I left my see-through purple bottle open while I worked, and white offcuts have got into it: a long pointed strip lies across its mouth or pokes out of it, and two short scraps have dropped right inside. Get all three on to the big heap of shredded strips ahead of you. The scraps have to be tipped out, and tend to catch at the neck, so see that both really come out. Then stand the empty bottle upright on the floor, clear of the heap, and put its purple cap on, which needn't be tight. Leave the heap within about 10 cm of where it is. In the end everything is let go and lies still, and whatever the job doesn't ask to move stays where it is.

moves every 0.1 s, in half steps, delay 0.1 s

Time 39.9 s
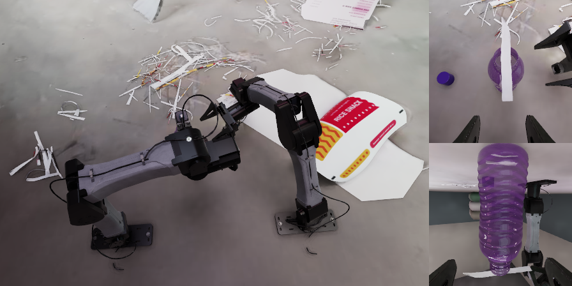C561 R490691373414523455547503412092 L478664343476571567595503531047

R484496496488500510500 L513484504511498497500
R486488498492500509500 L509482505508500497500
R490488496493498507500 L507482504508500497500
R491490495493498507500 L507482504507500498500
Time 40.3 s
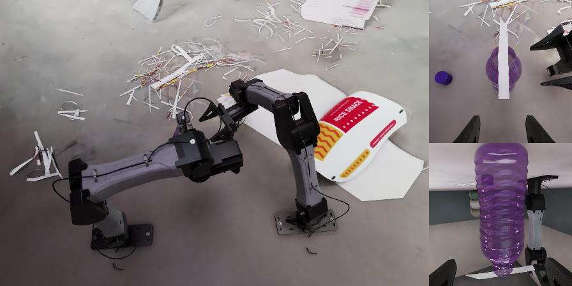C561 R489692373413520454547499411092 L479664343476570567595502532047

R489490498497498509500 L507482504507500498500
R487488502500498511500 L507484504507502498500
R487486502500500511500 L507486504507502498500
R486486503502500510500 L507486504507502498500
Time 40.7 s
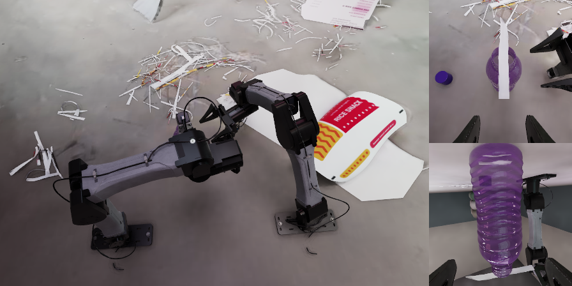C561 R489693373414520454547497412092 L479664343475570567595502532047

R489486500499500510500 L507486504507502498500
R491484495496498507500 L507486504508502500500
R491484495496498507500 L506486503508502500500
R489484498497498509500 L506486503507502498500
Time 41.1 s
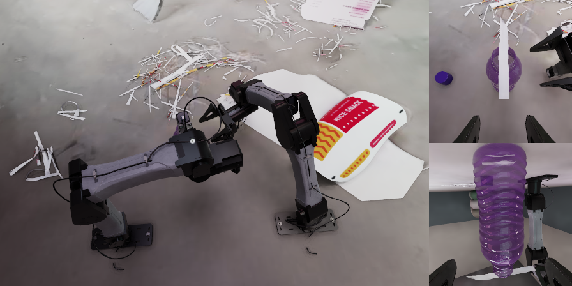C561 R489693373414520454546497412092 L479664343475569568595502532047

R489486500502498510500 L506486503507502498500
R489486500502498510500 L504486504506502500500
R487486502502498510500 L504486504506502500500
R487486502502500510500 L506486503507502498500
